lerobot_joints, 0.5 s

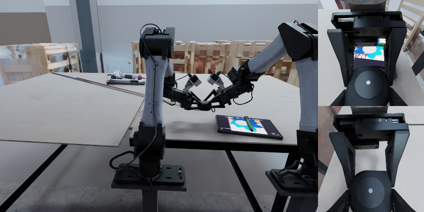R joints 14 111 72 -29 -58 -63, 360 4 105, 0 87 -49, 100 -1 -2, 58. L joints -6 114 69 -29 69 72, 361 33 101, 0 -94 -35, -100 0 0, 59. Camera -426 180 391, 93 5 -36, 6 -100 0
{"right_j1.pos": 13.6, "right_j2.pos": 111.0, "right_j3.pos": 71.9, "right_j4.pos": -29.1, "right_j5.pos": -57.8, "right_j6.pos": -63.5, "right_grip.pos": 61, "left_j1.pos": -6.1, "left_j2.pos": 114.0, "left_j3.pos": 68.9, "left_j4.pos": -28.9, "left_j5.pos": 68.5, "left_j6.pos": 72.4, "left_grip.pos": 62}

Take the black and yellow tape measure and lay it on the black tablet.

{"right_j1.pos": 13.7, "right_j2.pos": 111.1, "right_j3.pos": 71.4, "right_j4.pos": -28.2, "right_j5.pos": -57.8, "right_j6.pos": -63.1, "right_grip.pos": 97, "left_j1.pos": -6.0, "left_j2.pos": 114.3, "left_j3.pos": 68.9, "left_j4.pos": -28.7, "left_j5.pos": 69.0, "left_j6.pos": 72.6, "left_grip.pos": 19}
